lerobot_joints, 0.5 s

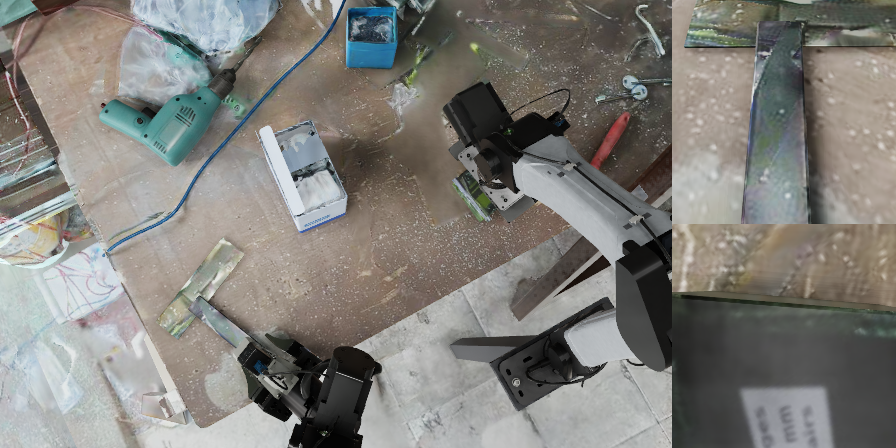R joints 0 95 57 -49 15 81, 283 -261 40, 4 -25 -97, -99 -15 0, 92. L joints -46 72 7 2 -51 -57, 218 182 14, 76 33 -56, 40 -92 1, 54. Camera 179 76 986, 16 -9 -98, -48 -88 0
{"right_j1.pos": 0.5, "right_j2.pos": 95.1, "right_j3.pos": 56.7, "right_j4.pos": -49.2, "right_j5.pos": 14.6, "right_j6.pos": 81.5, "right_grip.pos": 100, "left_j1.pos": -45.9, "left_j2.pos": 72.0, "left_j3.pos": 7.0, "left_j4.pos": 2.1, "left_j5.pos": -50.8, "left_j6.pos": -56.9, "left_grip.pos": 59}

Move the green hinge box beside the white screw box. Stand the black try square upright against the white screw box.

{"right_j1.pos": -0.6, "right_j2.pos": 95.7, "right_j3.pos": 55.9, "right_j4.pos": -48.7, "right_j5.pos": 14.4, "right_j6.pos": 80.3, "right_grip.pos": 100, "left_j1.pos": -45.6, "left_j2.pos": 73.5, "left_j3.pos": 6.7, "left_j4.pos": 3.1, "left_j5.pos": -50.8, "left_j6.pos": -56.5, "left_grip.pos": 58}
